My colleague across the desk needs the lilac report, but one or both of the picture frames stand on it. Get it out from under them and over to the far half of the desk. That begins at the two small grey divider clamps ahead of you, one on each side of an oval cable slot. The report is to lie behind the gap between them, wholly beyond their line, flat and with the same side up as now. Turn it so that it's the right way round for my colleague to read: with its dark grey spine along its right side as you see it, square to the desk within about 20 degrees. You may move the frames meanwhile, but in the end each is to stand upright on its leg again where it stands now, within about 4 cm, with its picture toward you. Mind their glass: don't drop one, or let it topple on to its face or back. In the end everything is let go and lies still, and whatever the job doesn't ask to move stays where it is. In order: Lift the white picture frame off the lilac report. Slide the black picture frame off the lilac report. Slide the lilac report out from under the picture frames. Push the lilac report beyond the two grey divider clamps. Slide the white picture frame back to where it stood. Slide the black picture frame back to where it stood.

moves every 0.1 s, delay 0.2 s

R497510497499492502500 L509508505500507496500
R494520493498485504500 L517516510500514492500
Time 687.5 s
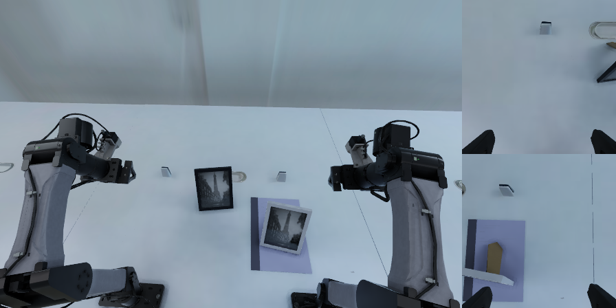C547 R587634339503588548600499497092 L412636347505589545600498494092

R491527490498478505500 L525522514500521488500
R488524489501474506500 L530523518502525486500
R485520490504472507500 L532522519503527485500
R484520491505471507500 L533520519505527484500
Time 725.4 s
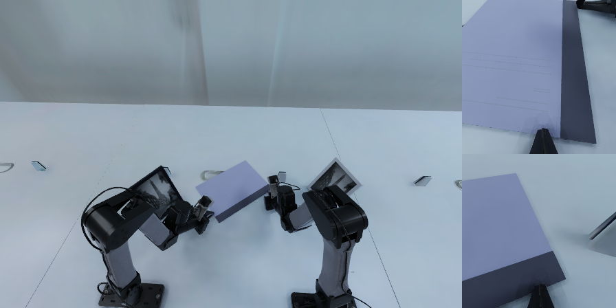C547 R543708380481551584597496524000 L480708352565551556566499425000

R473506532497494504500 L496505521500489501500
R471506531497494504500 L496505521500489501500
R469506531497493504500 L496505521500489501500
R468506530497493504500 L495505520500489501500
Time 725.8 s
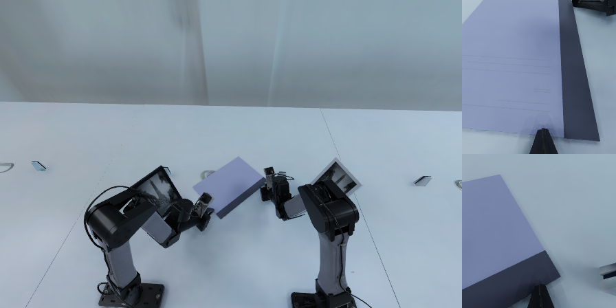C547 R540708391482551584597496524000 L480708356561551560571499429000

R467506529497493504500 L495505520500489501500
R466506528497492504500 L494505520500490501500
R465506528498492504500 L494505520500490502500
R463506528498492504500 L494505520500491502500
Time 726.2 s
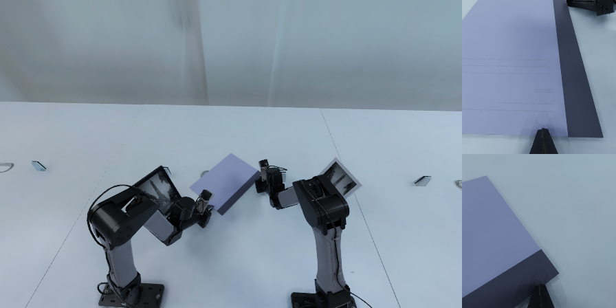C547 R536708400481552583597496524000 L480708359557551564575499434000

R462506527498492505500 L495505519500492501500
R461507526498492505500 L494505519500492501500
R461506525498492505500 L492505520500493501500
R460507525498491504500 L491505521500493501500
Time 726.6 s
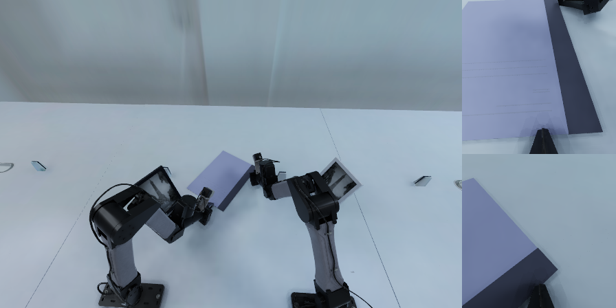C547 R530708409480552583596495526000 L479708362554551567578500438000

R459507524498491504500 L490505521499493501500
R461507524498491505500 L492505522499493500500
R464507524498492505500 L495505522499493500500
R475500512498492505500 L505505526500494500500
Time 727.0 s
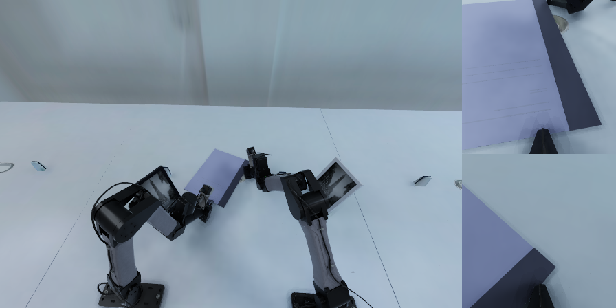C547 R522708419478552582596495528000 L479708366551552569580500440000

R485492499497493505500 L513505530500496500500
R492486489498493505500 L517505534500497500500
R496479484498493505500 L519505534
R499476476498493505500 L518505534
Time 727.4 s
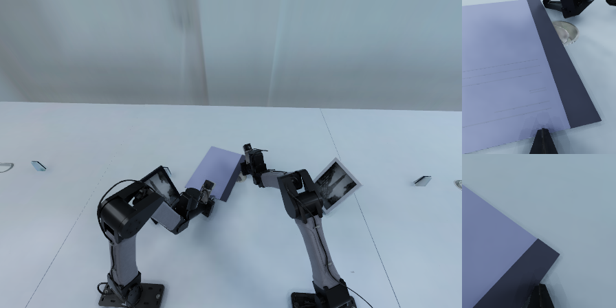C547 R519708424478553582596495529000 L481708373549551570582500443000

R500472474500494506500 L518505534
R502469473503494506500 L517505534
R503465475505495507500 L517505534
R503462478507495508500 L517505535499498500500
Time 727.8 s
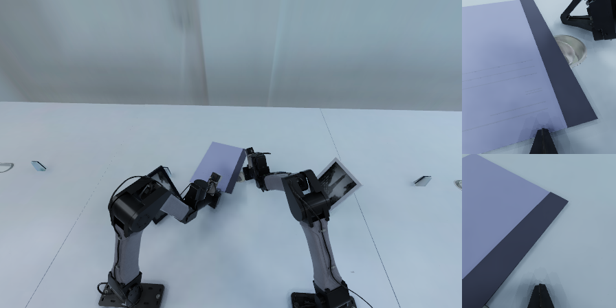C547 R523708414479559578595495530000 L487708382548552571582500443000

R502458481509495509500 L516505537
R501455484510495510500 L515506537
R500451486512496510500 L513506538
R499448488513496511500 L511506539501497499500
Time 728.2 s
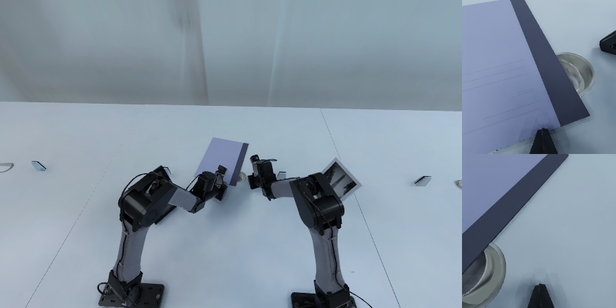C547 R529709400481564574595495529000 L493708391548553570582500443000

R499446488514496511500 L510506540501497499500
R499446489515496511500 L509506540501497499500
R500447490515496511500 L508506540501497499500
R500448490515496511500 L507506541501497499500
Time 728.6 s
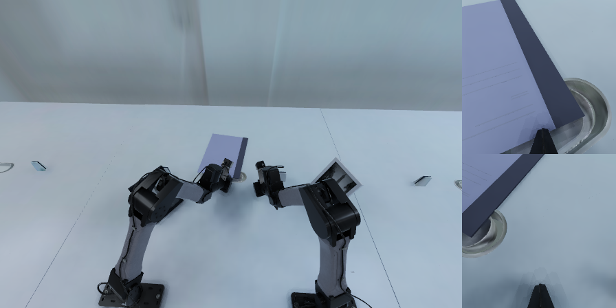C547 R533706390482566573596495529000 L498708400547553570583500444000

R500449489514496511500 L507506541501497499500
R494453499514496511500 L503506531501497499500
R493454501514496511500 L501503524
R492457501513496510500 L500500520
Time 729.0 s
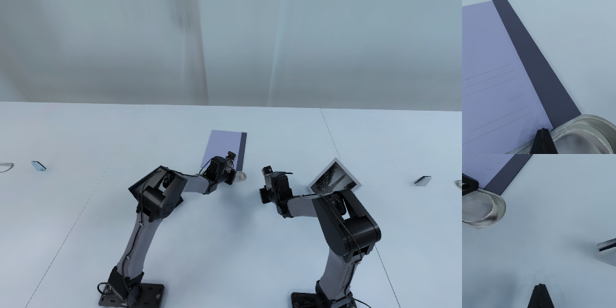C547 R539701379482564575596495527000 L503708411546554571584500445000

R494459497512496510500 L500498522502498498500
R491459504512496510500 L499499520503498498500
R491461506512496510500 L498495515504498498500
R491466505511496509500 L497491512504498497500
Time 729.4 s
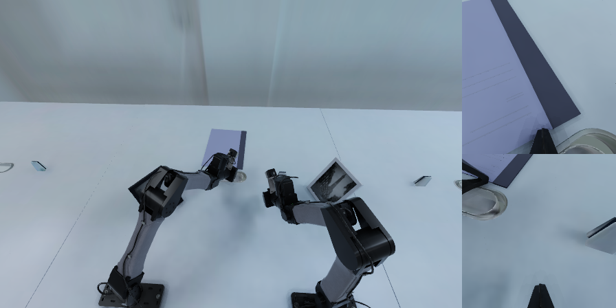C547 R541698374482563576596495527000 L504708413545556569584500445000

R492468503510496509500 L496488511505498497500
R491465505511495509500 L496486510505498497500
R491464507511496509500 L495483509505498497500
R490466506510495509500 L494481508505498497500
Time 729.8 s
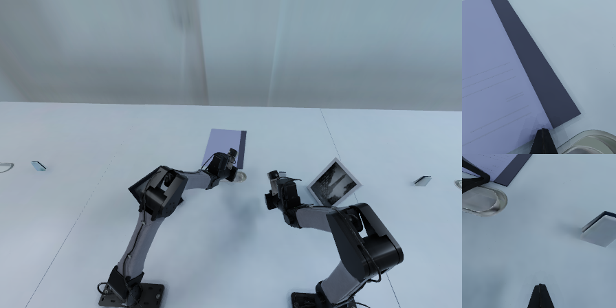C547 R543697371483562576596495526000 L504708414545557569584500446000

R489468505510495509500 L494478507505498497500
R489470506509495509500 L495478508506498496500
R488471507509495509500 L496478510506498496500
R487471510509495509500 L498477512507498496500
